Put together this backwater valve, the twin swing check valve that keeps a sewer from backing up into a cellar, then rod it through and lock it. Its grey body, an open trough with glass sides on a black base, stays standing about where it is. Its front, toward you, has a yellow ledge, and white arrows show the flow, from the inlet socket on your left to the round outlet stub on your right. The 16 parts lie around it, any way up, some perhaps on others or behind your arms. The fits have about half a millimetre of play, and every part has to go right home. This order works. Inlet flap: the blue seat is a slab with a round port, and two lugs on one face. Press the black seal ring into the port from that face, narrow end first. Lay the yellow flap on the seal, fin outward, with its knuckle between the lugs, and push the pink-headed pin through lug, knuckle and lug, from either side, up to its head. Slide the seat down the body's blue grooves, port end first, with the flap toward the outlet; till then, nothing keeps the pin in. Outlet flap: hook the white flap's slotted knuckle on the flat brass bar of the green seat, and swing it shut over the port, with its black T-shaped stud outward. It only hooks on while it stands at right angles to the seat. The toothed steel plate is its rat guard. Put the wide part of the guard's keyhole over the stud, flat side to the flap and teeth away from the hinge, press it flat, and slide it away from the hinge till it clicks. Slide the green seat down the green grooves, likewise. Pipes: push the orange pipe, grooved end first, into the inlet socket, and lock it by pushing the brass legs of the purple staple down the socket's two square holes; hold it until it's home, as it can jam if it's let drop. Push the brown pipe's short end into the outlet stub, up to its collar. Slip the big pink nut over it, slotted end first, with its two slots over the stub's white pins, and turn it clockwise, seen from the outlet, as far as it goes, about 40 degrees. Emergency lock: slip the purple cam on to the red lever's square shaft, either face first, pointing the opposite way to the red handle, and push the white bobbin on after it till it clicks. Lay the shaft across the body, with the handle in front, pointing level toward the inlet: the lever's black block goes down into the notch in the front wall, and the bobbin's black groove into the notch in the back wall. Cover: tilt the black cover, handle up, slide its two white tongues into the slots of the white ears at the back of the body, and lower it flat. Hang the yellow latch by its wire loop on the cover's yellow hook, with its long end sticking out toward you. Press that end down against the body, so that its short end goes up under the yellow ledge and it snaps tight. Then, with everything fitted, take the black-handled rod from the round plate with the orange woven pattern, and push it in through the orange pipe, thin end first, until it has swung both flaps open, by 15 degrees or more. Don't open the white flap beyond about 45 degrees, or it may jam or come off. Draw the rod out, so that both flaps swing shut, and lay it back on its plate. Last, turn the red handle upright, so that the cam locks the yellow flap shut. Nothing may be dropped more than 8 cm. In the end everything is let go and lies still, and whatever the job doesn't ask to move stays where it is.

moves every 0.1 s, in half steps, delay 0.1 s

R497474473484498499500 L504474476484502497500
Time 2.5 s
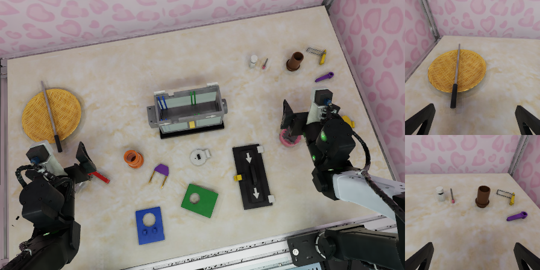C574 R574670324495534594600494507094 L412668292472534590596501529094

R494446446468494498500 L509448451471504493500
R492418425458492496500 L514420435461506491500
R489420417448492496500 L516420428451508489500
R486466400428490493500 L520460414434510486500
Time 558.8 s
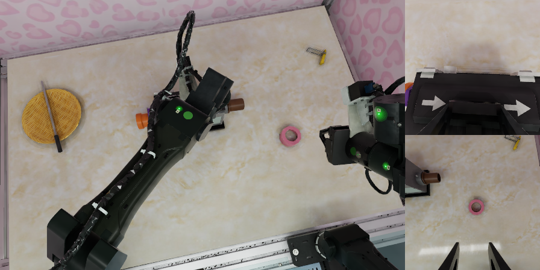C574 R572637289491586551599505510034 L495659321486579560598502519054

L500508498520500504490
L500508498518500503490
L500508498516500503490
L502508498514500503490
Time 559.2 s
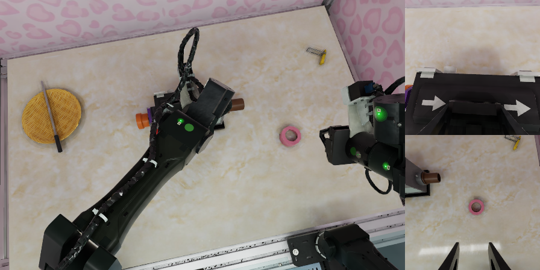C574 R572637289491586551599505510034 L495659321485574566598502520054

L502506498512500502490
L502506498510500502490
L500506500508500501490
L500506500
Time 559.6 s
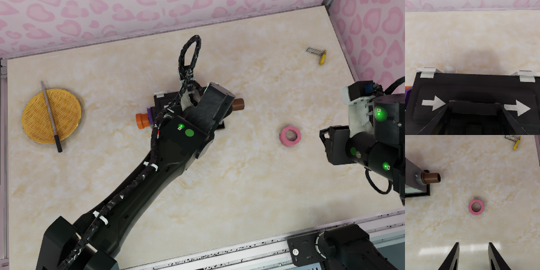C574 R572637289491586551599505510034 L495660320485571569598502520054

L500506500
L502506498
L500506498
L500506500
L500506500
L500506498
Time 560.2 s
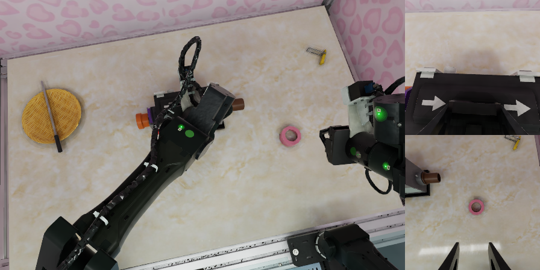C574 R572637289491586551599505510034 L495660320485570569598502520054

L502506498
L502506498
L500506498
L500506500
L500506500
L500504498502500500517
L500500498500500500517
L502502498500500500513
L501500496
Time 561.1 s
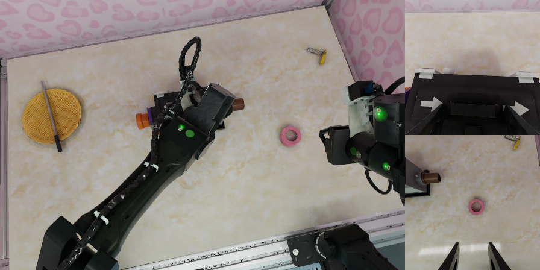C574 R572637289491586551599505510034 L495660321485570570598502520069

L501500496
L501496496
L504492491
L507488485500502500500
L506482479
L503474474
L506454454
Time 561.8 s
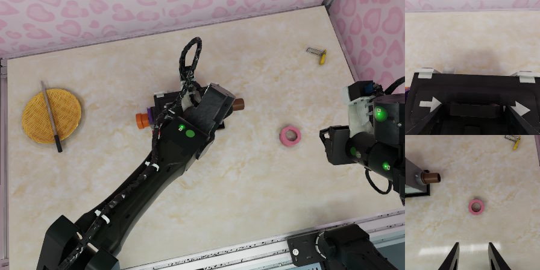C574 R572637289491586551599505510034 L496660321485570569598502519070

L508436436
L500436443
L491444462
L480462478502492500500
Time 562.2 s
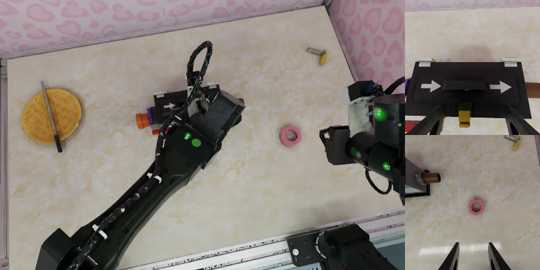C574 R572637289491586551599505510034 L500656315488571569599502516070

L479478484499492504500
L478478486500492502500
L481474490502494502500
L485472493504496501500
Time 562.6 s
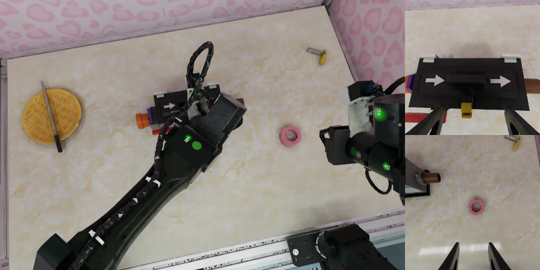C574 R572637289491586551599505510034 L499656313486572568598503517070

L491472496504496499500
L494480499
L498492500
hold
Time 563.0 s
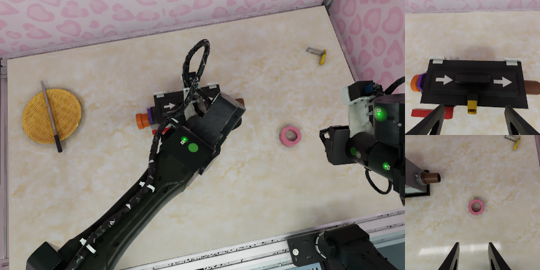C574 R572637289491586551599505510034 L497652312485571569598502519070

L502504502
L502502502
L502502502
L504502503
L502502502
hold
L502502502
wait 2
R510516524504504499493
R519532548511508496493
R528546570515512495500
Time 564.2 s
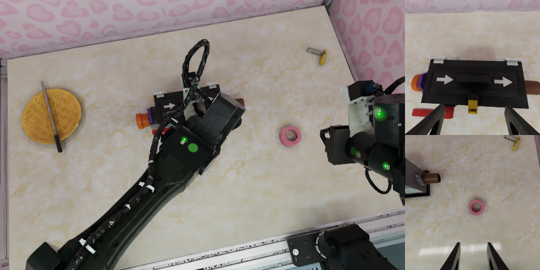C574 R572638290491585551599505509029 L497652312485571569598502519070

R520534559515508495500
R522524567521508494500 L502504500
R525524576525510495500 L502504500
R533536587526514493500 L502504500
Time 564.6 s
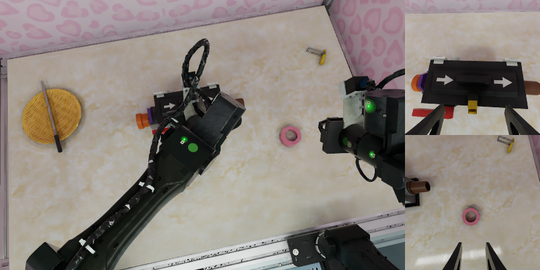C574 R575645297495583555600503504027 L497652312485571569598502519070

R524526570520510493500 L502504500
R523520571524508492500
R528518578528510493500
R535534586528514491500
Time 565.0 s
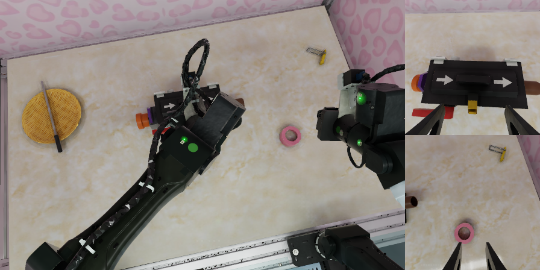C574 R578651306500580560600501499027 L497652312485571569598502519070

R528524566521510494500
R526518570526510493500
R530512579530512493500
R535528588530514491500
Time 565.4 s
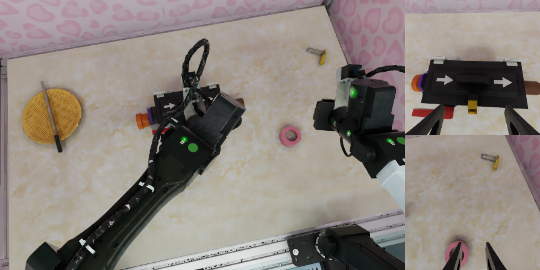C574 R582657316505576565600499493027 L497652312485571569598502519070

R538536589528516491500
R540530591532516492500
R540520593536518490500
R542518593536518490500
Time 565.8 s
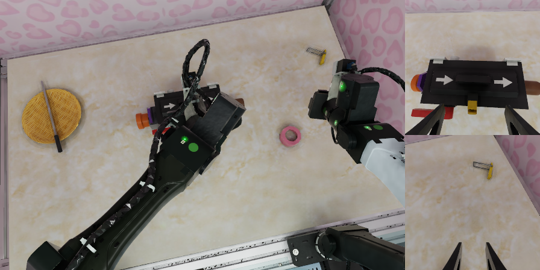C574 R586667327512571570599497487027 L497652312485571569598502519070

R540516593536518490500
R542516591536518492500
R544512594538520493500
R543504597540520493500
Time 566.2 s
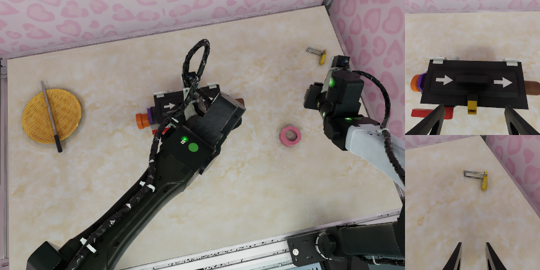C574 R591677338519565574598495480027 L498652312485571569598502519070

R543492599542520492500
R534474580538516495500
R532472569534514494500
R529474560531514496500
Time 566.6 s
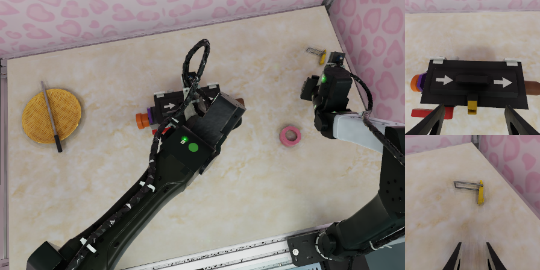C574 R595684349526557578596494473027 L498652312485571569598502519070

R530486558529514495500
R528494548523514496500
R524488537521512498500
R522480535521510498500
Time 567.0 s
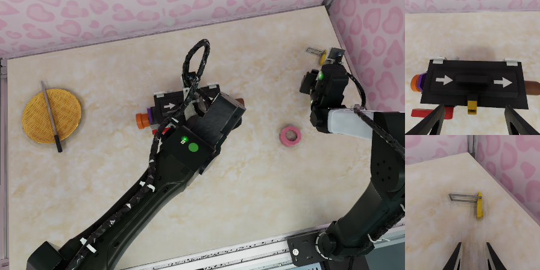C574 R597686355529551581595494470027 L498652312485571569598502519070

R521478530521510498500
R521482530518510499500
R522488526516510499500
R522488526516510499500
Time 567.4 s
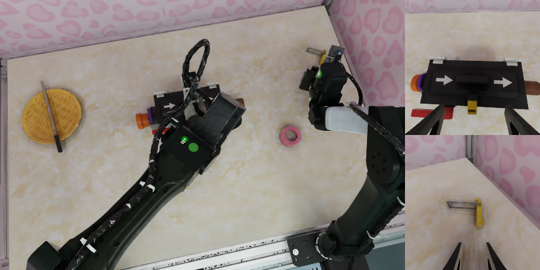C574 R598686359532547582594494467027 L498652312485571569598502519070

R520488526516510499500
R518486522514508499500
R515482517512508500500
R514480513512506500500
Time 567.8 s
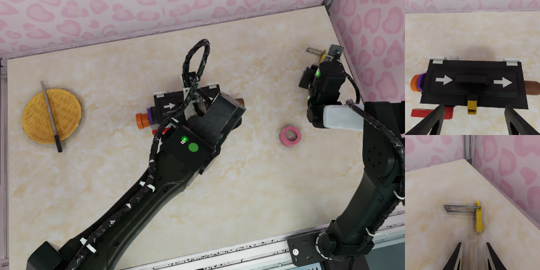C574 R599688361533546583594494466027 L498652312485571569598502519070

R514480511512506500500
R514482511512506500500
R514482511512506500500
R511486508510506500500
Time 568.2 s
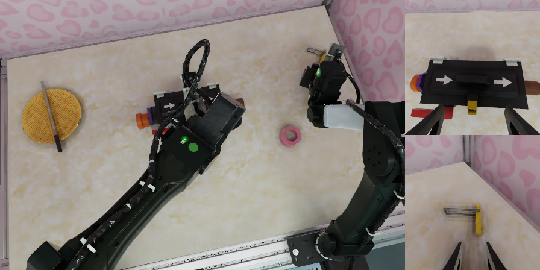C574 R600687361534544583593495465027 L498652312485571569598502519070

R507492505506504499500
R504494503
hold
hold
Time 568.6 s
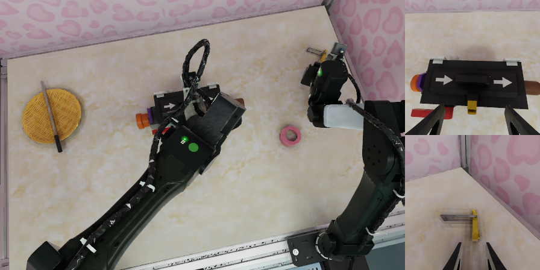C574 R601685362535541584593496463027 L498652312485571569598502519070

hold
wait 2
R504510511
R509518520
R513524529
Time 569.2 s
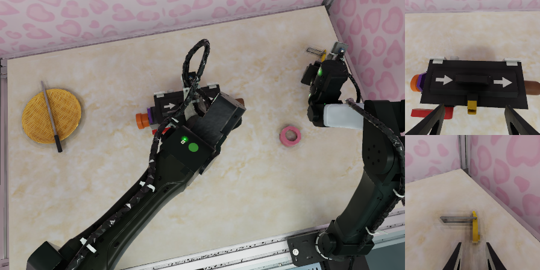C574 R602685363536540584593496462027 L498652312485571569598502519070

R514528525
R507520518
R503516517500496502500
R499514516500494502500
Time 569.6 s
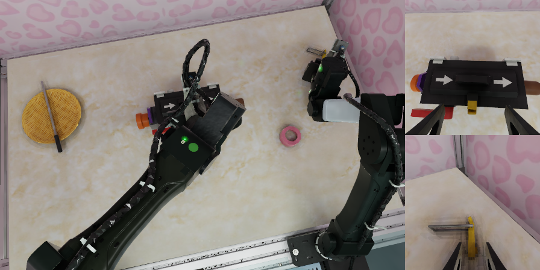C574 R605689367538540583592496460027 L498652312485571569598502519070

R499514518500494502500
R499514516500494502500
R497514516500494502500
R494512511500494502500
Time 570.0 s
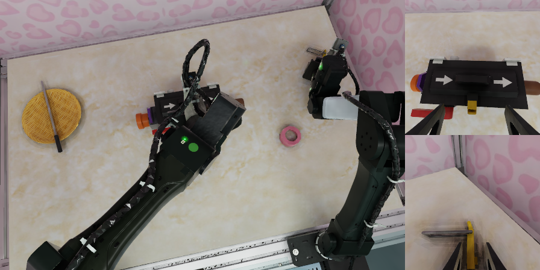C574 R606691370538540584592497460027 L498652312485571569598502519070

R496510511498494500500
R496512511498494500500
R496508509500494500500
R495510505498494502500
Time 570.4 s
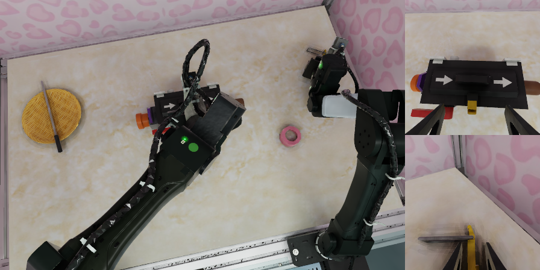C574 R606691372538540584592497460027 L498652312485571569598502519070

R494508501498494502500
R491506502498494500500
R491506502498494500500
R491506502498494500500
R492504501
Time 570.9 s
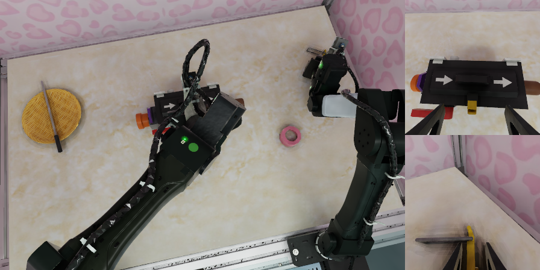C574 R607692372537540584592497461027 L498652312485571569598502519070

R494504501
R496504499
R498504500
hold
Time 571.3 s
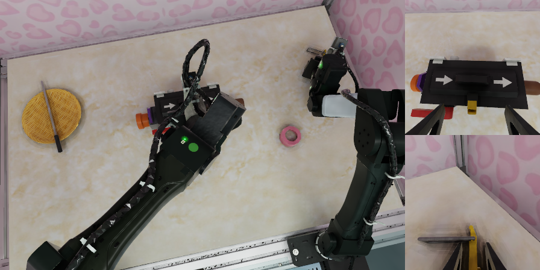C574 R606692372536540584592498462027 L498652312485571569598502519070

hold
hold
hold
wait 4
R498502498498500500473
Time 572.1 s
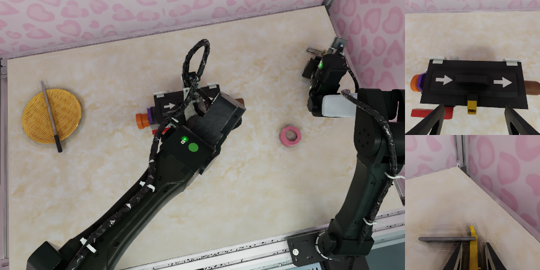C574 R606692372536540584593497462027 L498652312485571569598502519070

R500502498498500500473
R500504498498500500491
R500504498498500500492
R500504498498500500492
R500504498498500500492
R500504498
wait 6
R500490498 L471494493500496500500
R500478498 L441486487498492500500
R500466498 L417480478496488499500
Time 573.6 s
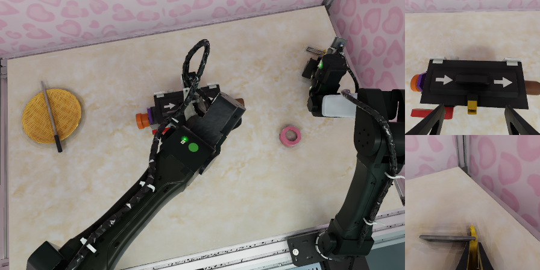C574 R606692372535540585593497463009 L497653312484571568598503520070

R500464498 L424468482498488498500
R486450487496496497492 L425458478501488496500
R472434476498492491492 L424464472499490496500
R459420468498486489492 L411472463494488497500
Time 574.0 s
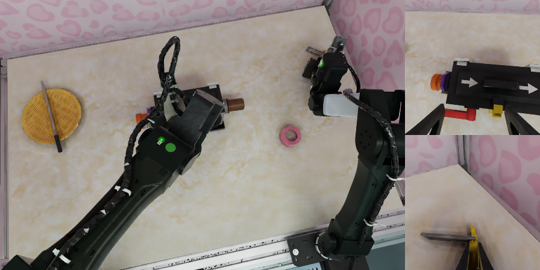C574 R606692371535543583593495464009 L485650310481572567597502526070

R465422479504488491492 L426478470496490499500
R453418479504484489492 L428476470496490499500
R442424471503480486492 L427478466494492499500
R433430455499476484492 L412478461492490499500
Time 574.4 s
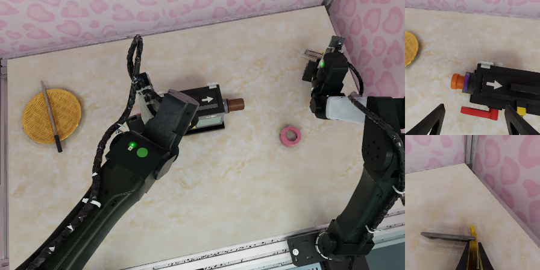C574 R601687366532546583595488470009 L474647308477573565595501532070

R445432469505480487492 L427480468494492499500
R444430471505480487492 L431478467494492499500
R445432467503480484492 L429482464492494501500
R435430455499478484492 L416484460490492500500
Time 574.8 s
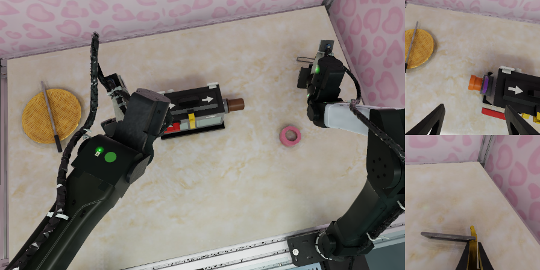C574 R593683359527548583596479481009 L463643305475574562592500538070

R447432468503482486492 L429486464492492501500
R449434466503482486492 L434484463494494501500
R451442458501482486492 L432486461492496501500
R443444447497480483492 L416484458492496501500
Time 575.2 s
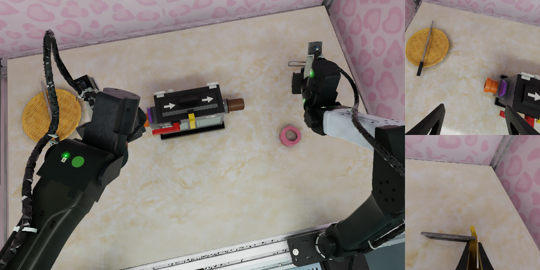C574 R585677353521550584595471493009 L452640302472575559590500544070

R452446461501484486492 L431484465494496501500
R454442461501484486492 L438484464494496501500
R454446455499484484492 L438486464490494498500
R446446443495482481492 L424488459488492498500
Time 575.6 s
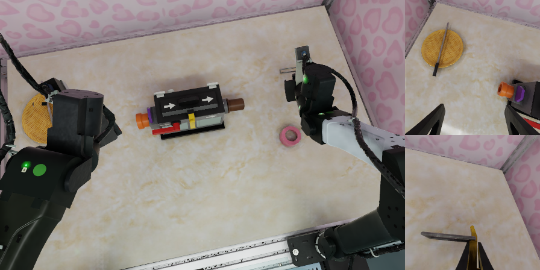C574 R576673347516553583593464505009 L440637299469576557588500548070

R438442440496478479492 L439488466492494499500
R440444438494478479492 L474486475
R445450437494480479492 L499488484
R447454435492482478492 L505492487
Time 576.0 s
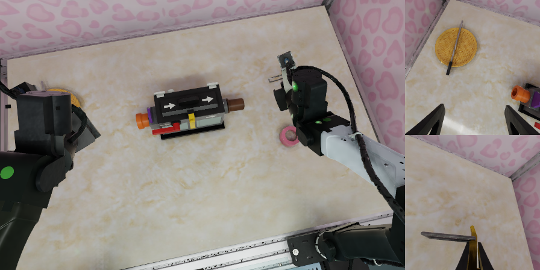C574 R565666339509556583587455520009 L430637296466578552585501553070

R447456435492480478492 L502492488
R449454438492482478492 L502492488
R448446441494482479492 L502492490
R445436445496482479492 L501496492
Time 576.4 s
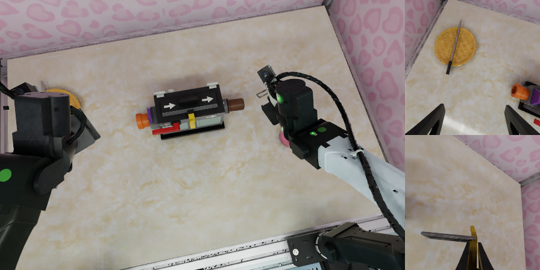C574 R555664328505562578577448536009 L430636295467578553585501552070

R447434447495482481492 L501502496
R449436446495482481492 L500504498
R452440442493482480492 L500504500
R452442440493482480492 L500504498
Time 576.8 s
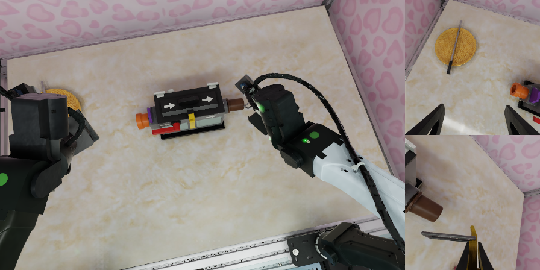C574 R544658320501566575565443550009 L430635294468578553586501552070

R452446438494482479492 L500504500
R452448438494482479492 L500504500
R458456443495482481492
R456470443494480477492
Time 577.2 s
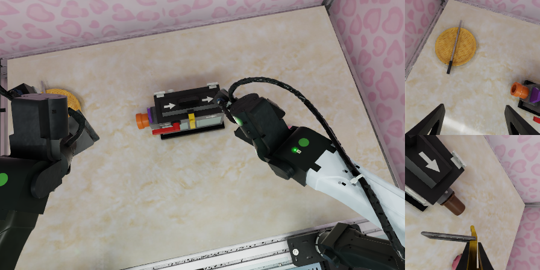C574 R533651311498571571551440561009 L430635294468578553586501551070

R454486443491478472492
R466494455494482477492
R472498462497478475492
R480498466501474474492
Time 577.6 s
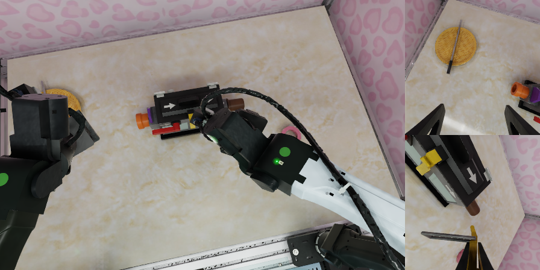C574 R525651303497575566535439571009 L430635294467579553586501551070

R468500466504468470492
R460502464504462470492
R460508466504462468492
R459510468504460468492
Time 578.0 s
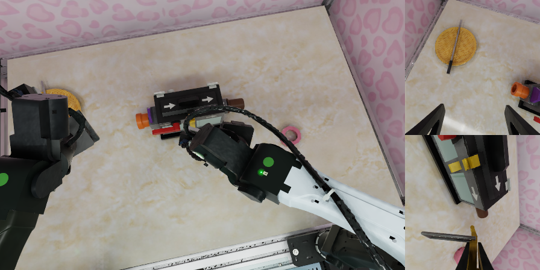C574 R520653297497577563515438577009 L430635294467579553586501551070

R459514468504460468492
R459516468504460468492
R459518470504460468492
R459518470504460470492
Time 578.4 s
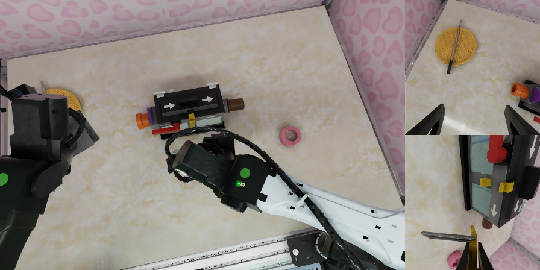C574 R512659291496580560484440578009 L430635294467579553586501551070

R459518468504458470492
R459518468504458470492
R455518467502458470492
R455520467502458468492
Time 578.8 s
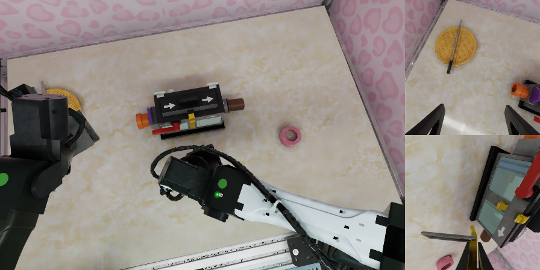C574 R505665286495581558458446573009 L430635294467579553586501551070

R458522466502458468492
R460524462500456467492
R462524462500456467492
R462524462500456467492
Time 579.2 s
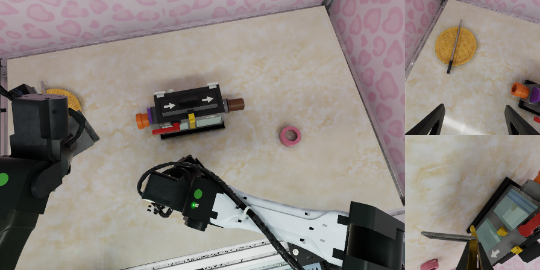C574 R497671281496583556435455561009 L430635294467579553586501551070

R461524460498456467492
R461526458498456465492
R465530459498456465492
R472532462498460467492
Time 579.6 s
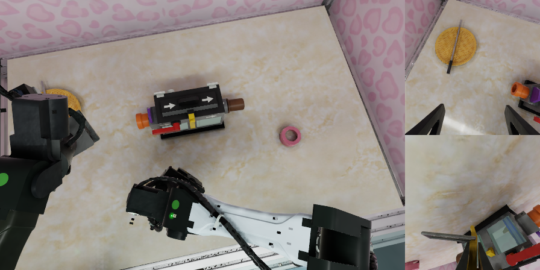C574 R489676275496584554417467545009 L430635294467579553586501551070

R487522471497470473492
R497520483497480483492
R502518488500490490492
R504520491499494494492
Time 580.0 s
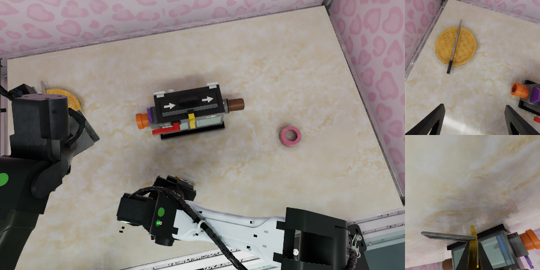C574 R485681272498585553409477533009 L430635294467579553586501551070

R506524489499496496492
R506522489
R508522489
R508524489
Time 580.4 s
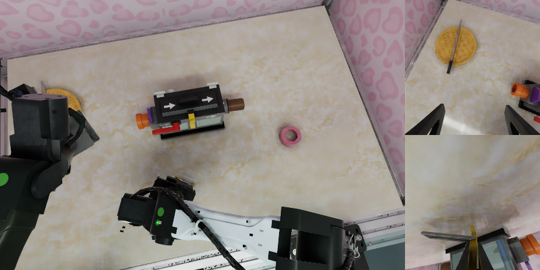C574 R484684272497585553408477532009 L430635294467579553586501551070

R510522490
R510522490
R510520490
R510516490
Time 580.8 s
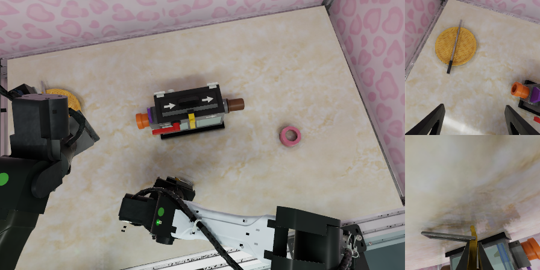C574 R484686272497585553408477532009 L430635294467579553586501551070

R512514490
R512510490
R512508490
R514508490501498494492
